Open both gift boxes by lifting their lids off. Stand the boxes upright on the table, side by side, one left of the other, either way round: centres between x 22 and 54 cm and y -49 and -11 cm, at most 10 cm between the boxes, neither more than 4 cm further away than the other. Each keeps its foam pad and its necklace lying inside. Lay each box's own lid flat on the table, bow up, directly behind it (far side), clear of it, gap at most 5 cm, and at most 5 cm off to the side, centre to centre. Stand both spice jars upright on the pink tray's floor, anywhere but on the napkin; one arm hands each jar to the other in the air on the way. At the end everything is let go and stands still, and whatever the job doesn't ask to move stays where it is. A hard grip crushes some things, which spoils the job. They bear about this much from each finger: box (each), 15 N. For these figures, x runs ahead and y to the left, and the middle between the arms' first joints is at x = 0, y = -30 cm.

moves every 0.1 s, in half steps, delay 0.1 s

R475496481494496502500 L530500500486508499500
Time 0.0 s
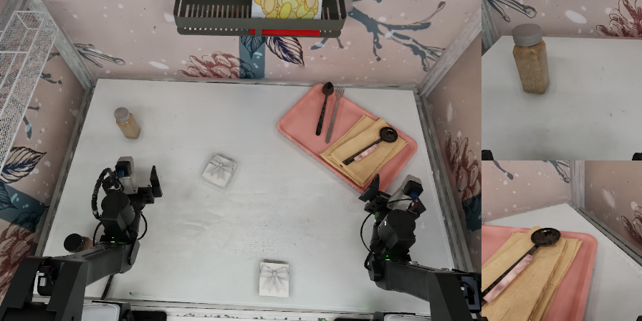C564 R599694327541521589590508457091 L428696340492527596600504507091

R448494463486492505500 L560502499474516497500
R414488437478488507500 L600498499456528498500
R398494419468488510500 L622502497442532499500
R390518398454490508500 L636522489424538504500
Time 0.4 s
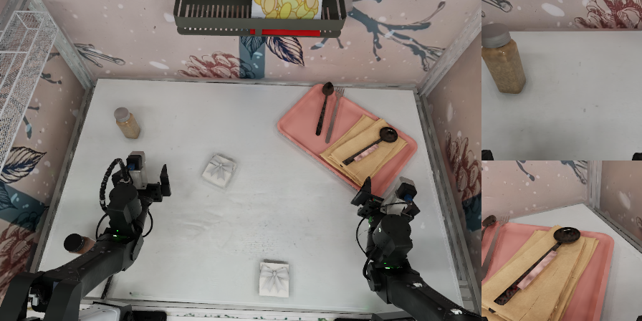C564 R588688322532522592593510465091 L439693342502536593600504496091

R394536388442492505500 L643544476410540511500
R397536381438496499500 L638558464407540517500
R409530377438500495500 L630566455405540523500
R417522374443504491500 L603562448415534525500
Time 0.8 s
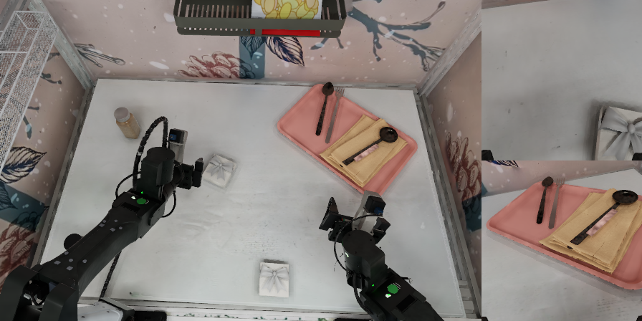C564 R562685308512542590598512482091 L465690345520563575596503472091

R427514376447506489500 L583550449427530526500
R431504380455506488500 L541540452447518519500
R430492386459506490500 L512530457465510514500
R430484394464506494500 L490524464476504509500
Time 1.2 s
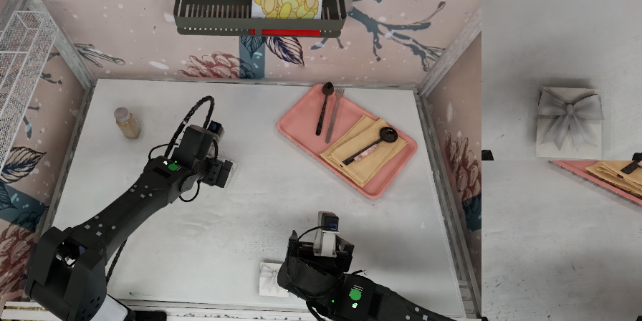C564 R539687290505566575599504490091 L480695342522584550590501457091

R426484400464504494500 L491512478486500505500
R441490413468502494500 L495506488492500502500
R452492424472500492500 L498502494
R483494453481502491500
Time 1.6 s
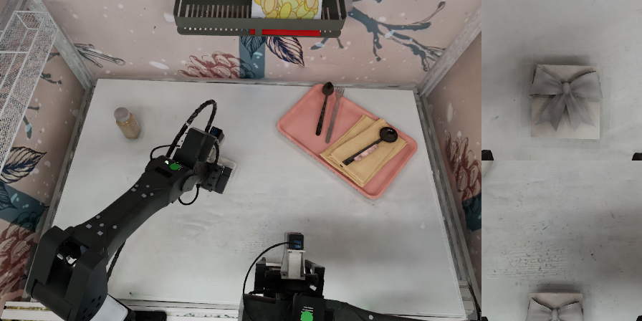C564 R521685275501577563600504494091 L479697339520587544590501457091

R505496474489504491500
R519498489496506492500
R520496495498504492500
R514494497500502494500
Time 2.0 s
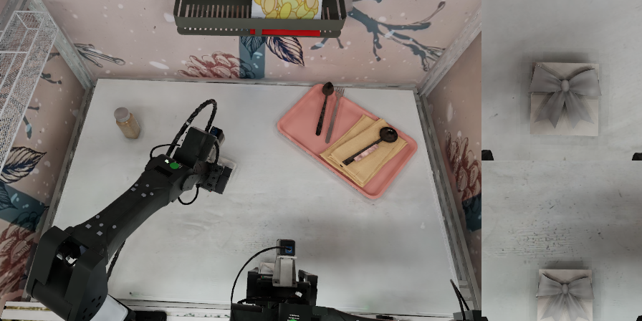C564 R519685271502581558600502493091 L479697338520588543590501456091

R512494497500502494500
R510494499
R506496500
hold
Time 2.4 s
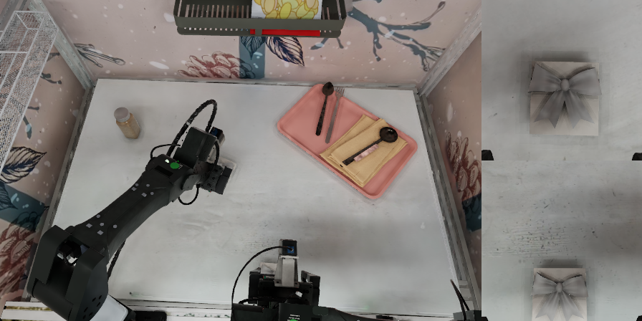C564 R520684271505582557600500492091 L479697338520588543590501456091

hold
hold
hold
hold
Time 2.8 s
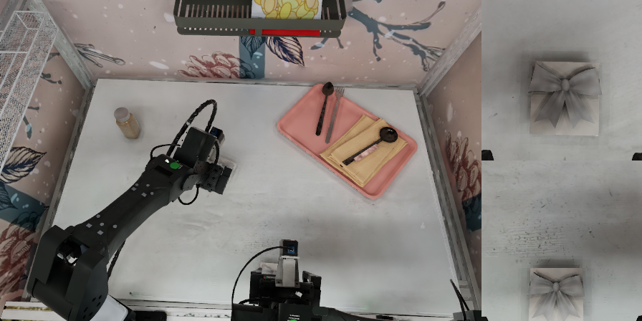C564 R521684271505582557600499492091 L479697338520588543590501456091

R496516500 L507510510
R496532500 L511520519
R494556502 L520536533
R496578502 L526546541
R494588502 L526546541502502498500
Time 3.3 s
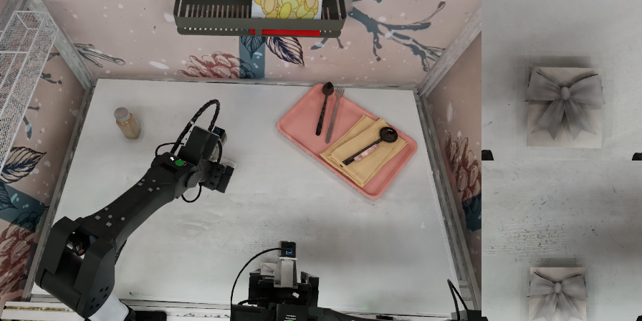C564 R520689270506582557600499492091 L480701341519589542590501456091

R488590505502502504500 L524542537
R486582505502504506500 L517534525506502496500
R484578505502504508500 L513532519506502496500
R488566505502502508500 L509532512506502498500
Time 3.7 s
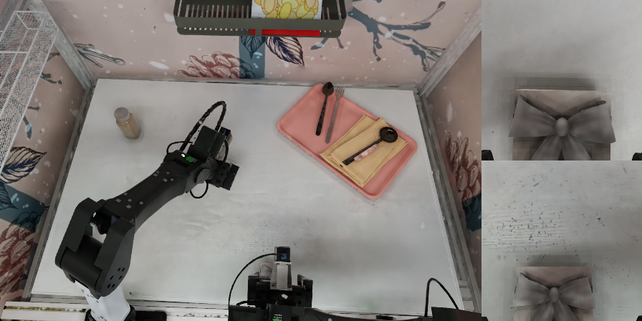C564 R520702270508582557600496491091 L483709346520589541590501456091

R492560504502502508500 L502542502
R494552504502502506500 L498546494
R496548504 L498544492
R498542504 L498530494
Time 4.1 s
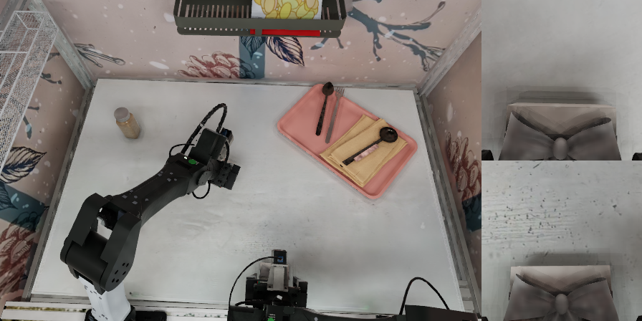C564 R519711270507582557600498491091 L484713347521588543590500456091

R500536504 L498520494
R502524504 L498516492500502500495
R504516504 L497518490498502502495
R508512504502500502495 L495514490498500502495
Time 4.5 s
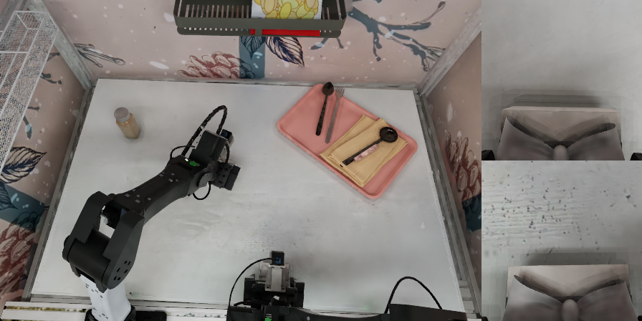C564 R518715271506582557600500490091 L484715347521588543590500456087

R510512503502500500495 L500508496498500500495
R512510503502500498495 L500504498500500500495
R508504504502500498495 L500502498500500500495
R504502504502500500495 L500502498500500500495
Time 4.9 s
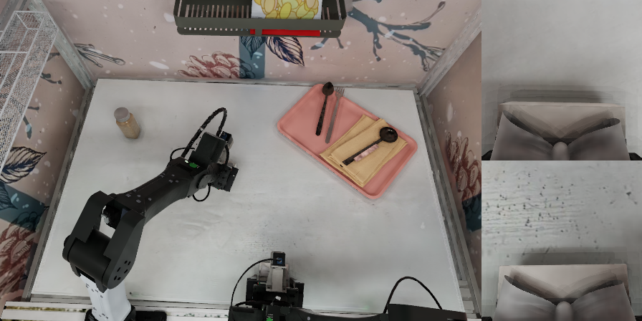C564 R519717271506582557600500490084 L484716347521588543590500456080

R504502504502500500495 L500502498498500500495
R504500504502500498495 L500500500500500500495
R500496504502500500495
R500496504500500500495 L500480500
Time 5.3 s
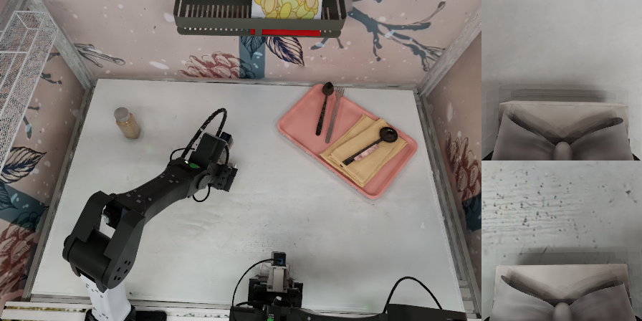C564 R519717270506582557600500490078 L484716346521588543590500456077

R500496502 L500458500500500500508
R498476500 L500430502
R498458500500500500508 L500404508500498500500
R498430502 L498392534504486498500
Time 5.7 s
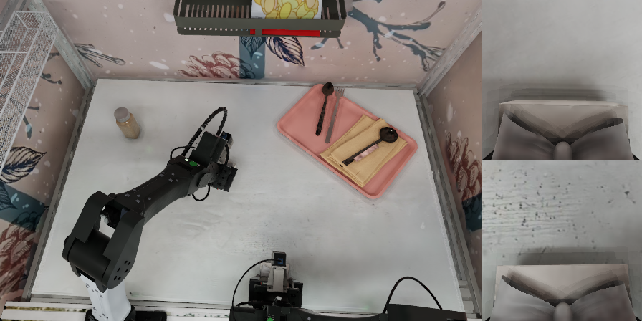C564 R520717270506582557600499490077 L484715346520589541590501456077

R494408506 L493392554506476498500
R499406526 L481424585504460498500
R506416546 L470466606500446502500
R514444581500498494500 L462524606494440504500
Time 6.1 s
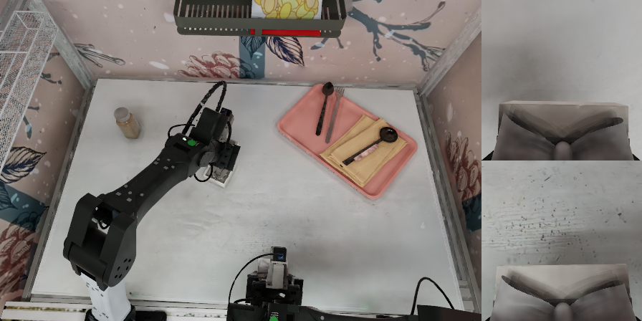C564 R518705273504582558599502490077 L486699357519586547593499464077

R512462604500494494500 L459556590490440507500
R503480628500490496500 L463562560492452504500
R488486641500486502500 L472550544498464504500
R474490650498484506500 L477538523502476502500
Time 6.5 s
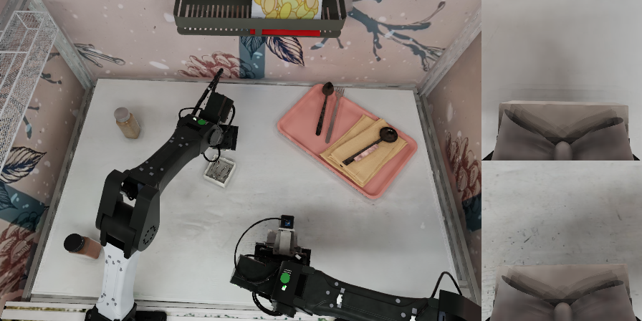C564 R525700294512581558599496485077 L482711371505589545599500488077

R466498654496482506500 L485530521504484502500
R462502648496480508500 L489512519508488500500
R460500644499480510500 L489506515506490502500
R461496624501480512500 L487502511504490502500
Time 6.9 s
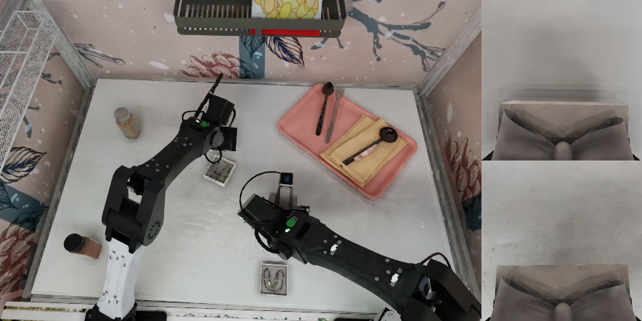C564 R526701315513581556599494485077 L482715373504589546600500492077

R462494608501482512500 L489498511504490502500
R464494568501484512500 L488498509504492502500
R464492538501486512500 L488498509504492502500
R467494516501488512500 L488500507502494502500
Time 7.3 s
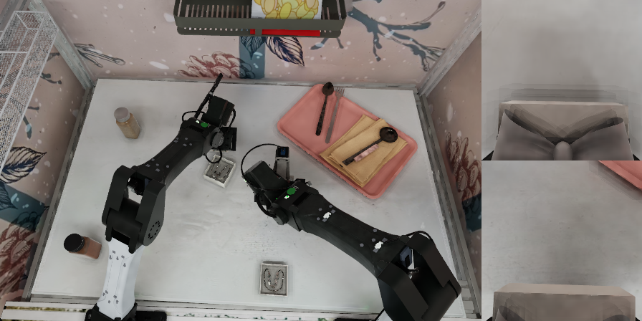C564 R525702330511582557599494489076 L481715373503588547600500493077

R471494512501490512500 L490500505
R471492512501492512500 L494502500
R470492510501494512500
R474492509503496510500
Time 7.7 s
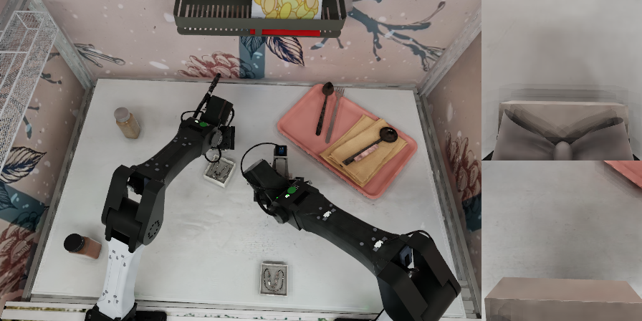C564 R524702330508582556600495492076 L480715374501588548600501496077

R482496507502498508500
R492500504
hold
hold
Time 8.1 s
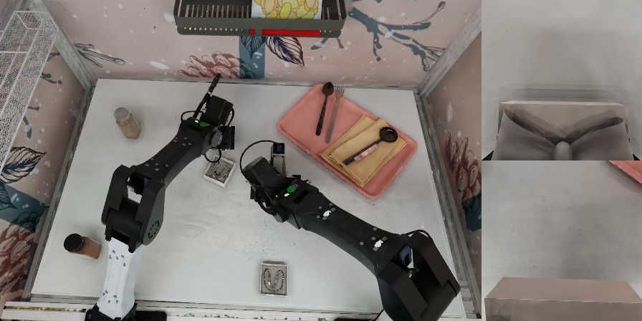C564 R521701331504582557600500493076 L480715374501588548600501496077

hold
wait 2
R501504522494498498500 L502508498
R502508546490498499500 L502514498
R504516574482494499500 L502522500
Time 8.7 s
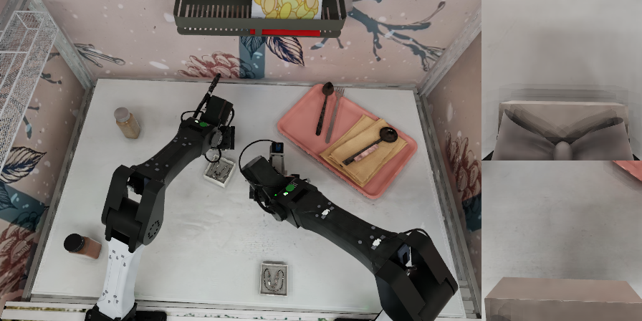C564 R520701333503582557600500494076 L480715374501588548600501496077

R513524587474494499500 L502528500
R513530591468490498500 L504522502
R509536590464486498500 L502516502
R506546570462486496500 L504506504502500500514
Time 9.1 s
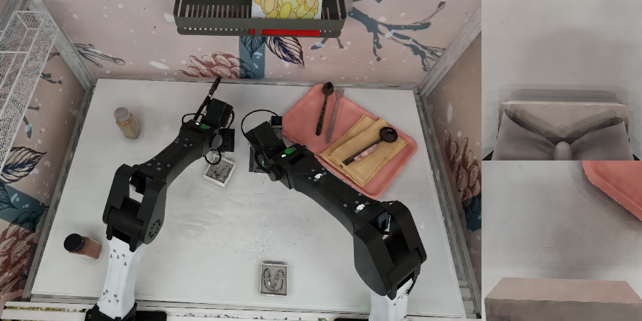C564 R520703352502586550600502494076 L480718374501588547600502496077

R507556552460486496500 L504500504502500500514
R511568521462488494500 L502500502502500500508
R512572503464490494500
R513570485468492494500 L500482502
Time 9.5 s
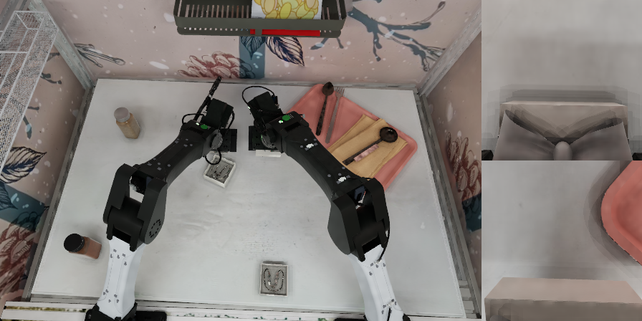C564 R520709367499592540600502498076 L480718374501588547600501496090

R511562483474494495500 L502462502
R511548479480496497500 L500432502
R509536481486498497500 L500402504
R507522486490500499500 L484386503508500498500
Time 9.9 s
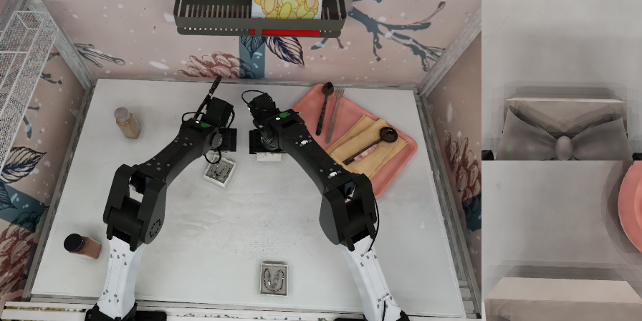C564 R521718366500595530600500500076 L480715374500589546600502496090

R507516490492500498500 L468382494512500497500
R507514490492500498500 L433394486518500497500
R507514490492500498500 L403406485524502497500
R507512488492500498515 L373432487532502498495
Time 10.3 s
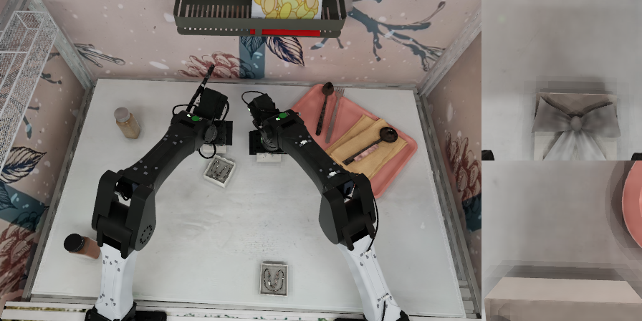C564 R520718367500595530600500500076 L474705372500587549600502497090

R509512487494500498515 L364446495540506496495
R507510490494500498508 L364450499548508493495
R508510492 L370442509554512493495
R506490492498500498500 L375432515560514493495
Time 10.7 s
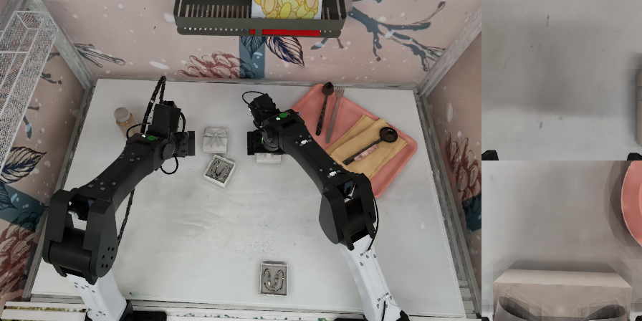C564 R521719366500596528600500500090 L444705364497582557600502502082

R504470494502500498500 L377426519562516495495
R502438496510500499500 L383426518560518497495
R500408500518500499500 L391428516558518499495
R499372488526494501500 L413430517554520499495
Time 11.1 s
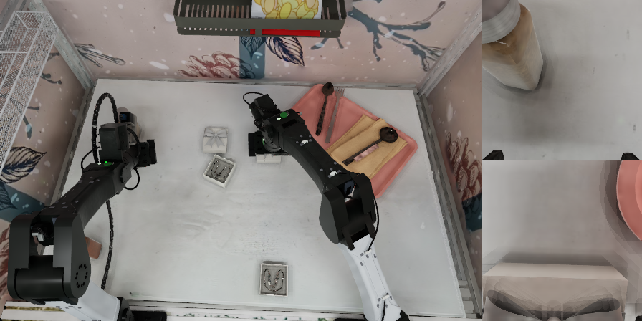C564 R522719365501596526600499500090 L422704362497571570600500504076

R499338480534488502500 L429432514550520501500
R498326454536476504500 L469432520540520502500
R489328439536464506500 L499434520532520504500
R485364405530448506500 L517440519526518505500
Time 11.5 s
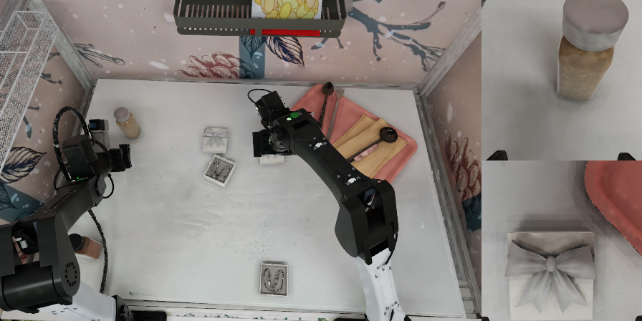C564 R525703358499594533600499506090 L408702361499561579600498503072

R482396383524438507500 L519448513520516503500
R480436361518428507500 L517454509518512503500
R476456355517422511500 L514458507516510503500
R474470349517418513500 L510462507514508501500
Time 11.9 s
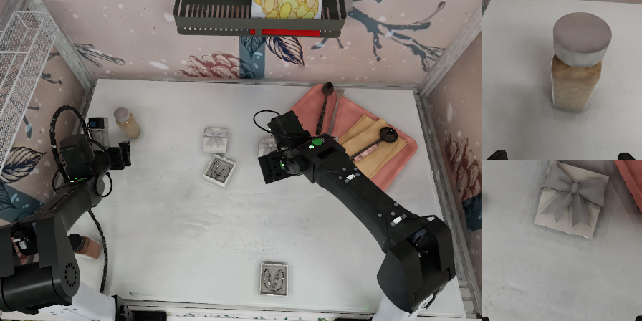C564 R526692336488593535594499534090 L409699362502557582600498499072

R474476347517416515500 L506474506508506502500
R472478345517414515500 L504490504
R472482343517414517500
R475486341515414515500
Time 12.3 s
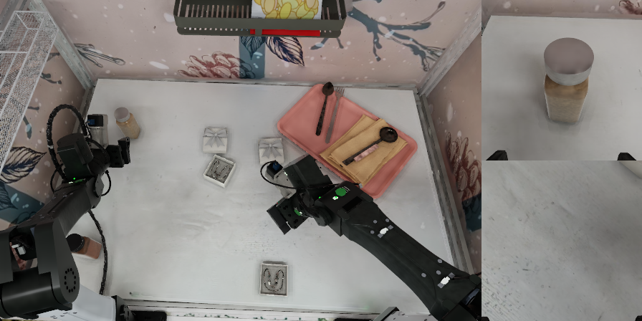C564 R526693306471592527570501572090 L410695363504552585600499495072

R479490337513416515500
R481492339509418516500
R487498340507422514500
R492502358503432510500
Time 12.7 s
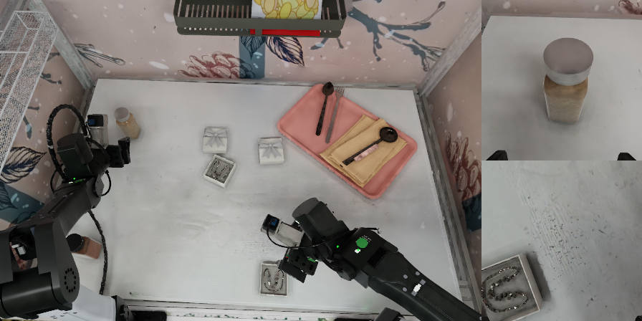C564 R525694283459590517539500592090 L410695363504552585600499495072

R495504376502442508500
R496500422500464506500
R498496456500480506500
R497494482500492506500
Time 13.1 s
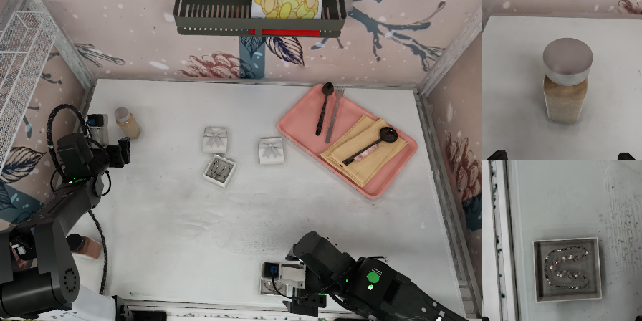C564 R524695267455589506513500599090 L410695363504552585600499495072

R497494486500494506500
R497494486500494506500
R497494488500494506500
R497494490500496506500
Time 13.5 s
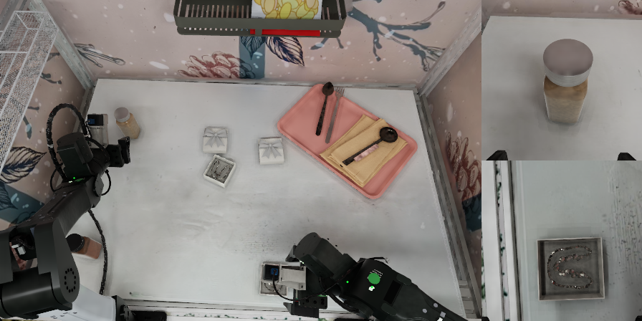C564 R524695266454589505512500599090 L410695363505553585600499495072

R496496494
R496498496
hold
hold
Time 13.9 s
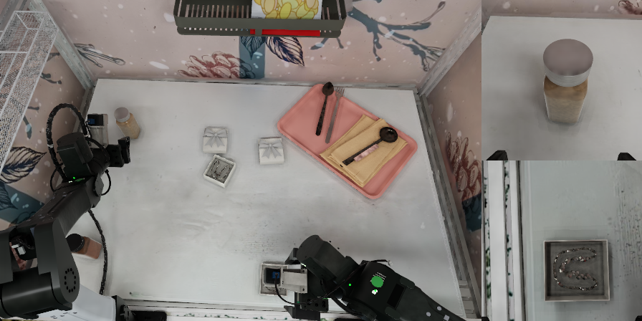C564 R524694265452588504510501600090 L410695363505553585600499495072

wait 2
R492514506 L501510516500502500500
R487528511 L502518532500506500500
R479550517 L505530552500510500500
R469562522 L509538564500514500500
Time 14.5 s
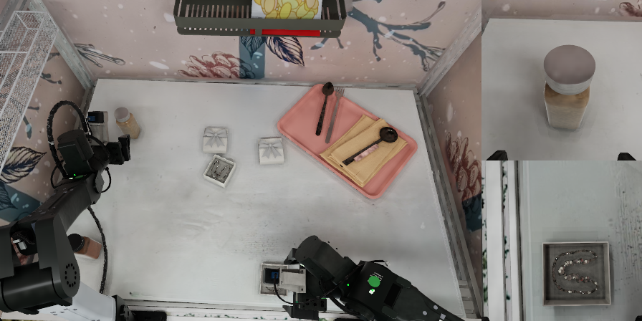C564 R523697265452588504510501600090 L410696367505553585600499495072

R465562524 L516530565502514500500
R465556526502498504500 L517520563504514500500
R469546524504500508500 L517510555504512500495
R475542519504500508500 L515508551504508500495
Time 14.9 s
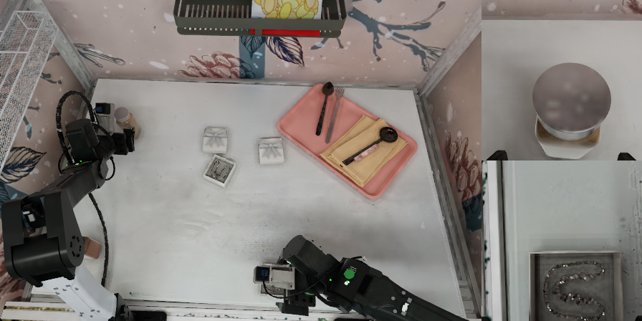C564 R520708267455589502509503600090 L411701377508554584600499491071

R483538515504500506500 L514510541502506500495
R487534515504500506500 L514516531500506498495
R489530513 L509520518498504498495
R493526510 L504520506496502498495
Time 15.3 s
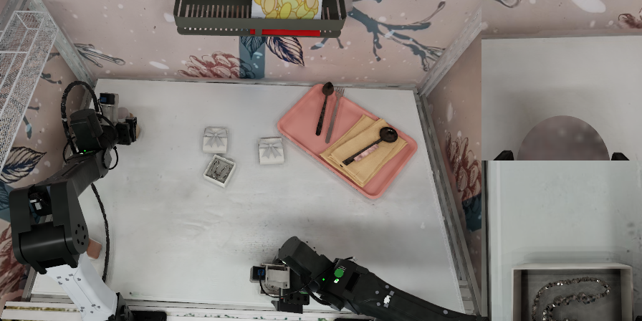C564 R519716268453588503509502600090 L413700385510551585599500488063

R492516508 L502520498496502498495
R494508508 L504518498496502498495
R494504508502500502495 L504518498496502498495
R498504506500500500495 L504518498496502498495
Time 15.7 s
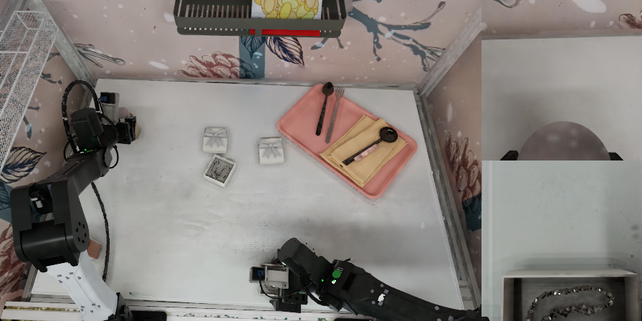C564 R518717268452587504509501600089 L413700385510551585599500488057

R500506504500502498495 L502516498496502498495
R502506504500502498495 L502510498498502498495
R502504504500500498495 L502504500500502498495
R502504504500502498495 L502498500500502500495
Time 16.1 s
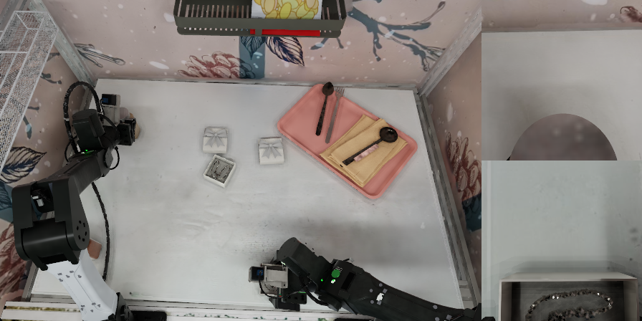C564 R517717269451587504509501600082 L413703384511553584599499488049

R502502502500500498495 L502498500500500500495
R500500502500500500495 L500498500500500500495
R500500502500500500495 L500500500500500500495
R500500502500500500495 L500498500500500500495
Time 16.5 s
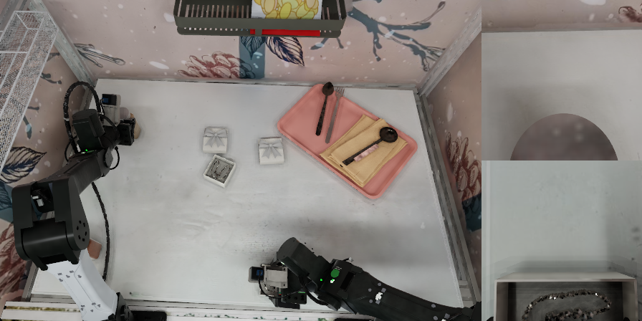C564 R518718269452588503509501600075 L413703384511553584599499488044

L500478500500500500495
L500458500500500500508
R500478502 L506430496502502500500
R500456502 L510402491504506500500
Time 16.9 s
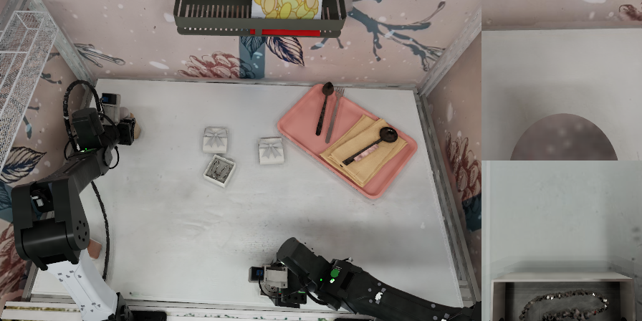C564 R518718269452588503509501600073 L413703384511555583599498488044

R498426506500504500500 L531384474508516502500
R497404510502506502500 L550366465514528501500
R498406530502520502500 L583376443518544501500
R506424546500532498500 L610398422516558501500
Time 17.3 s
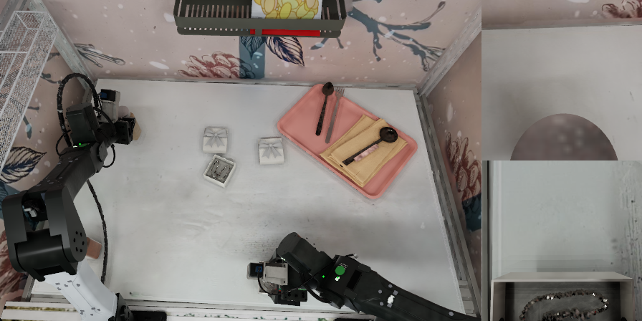C564 R516708270450587505509500600072 L417694380518558580598496481044

R512456577496554494500 L633432399512568501500
R511474602496570494500 L644456384508576500500
R507490626498586494500 L646462378508578500500
R503494638500594496500 L644458378512580497500
